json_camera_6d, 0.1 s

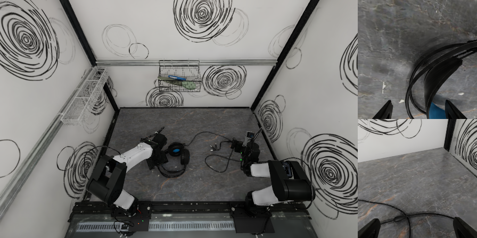R 397 136 931, 14 -48 87, 98 19 -5, 92. L -117 273 881, 9 59 80, 91 -38 18, 65. Camera 899, 0 -65 -76
{"right": {"position": [0.397, 0.136, 0.931], "rotation": [0.143, -0.855, -0.498, 0.979, 0.195, -0.054], "gripper": 0.092}, "left": {"position": [-0.117, 0.273, 0.881], "rotation": [-0.407, -0.711, 0.574, 0.909, -0.376, 0.180], "gripper": 0.065}}

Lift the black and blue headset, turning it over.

{"right": {"position": [0.397, 0.136, 0.931], "rotation": [0.143, -0.855, -0.498, 0.979, 0.195, -0.054], "gripper": 0.092}, "left": {"position": [-0.117, 0.285, 0.891], "rotation": [-0.408, -0.709, 0.576, 0.909, -0.374, 0.183], "gripper": 0.064}}
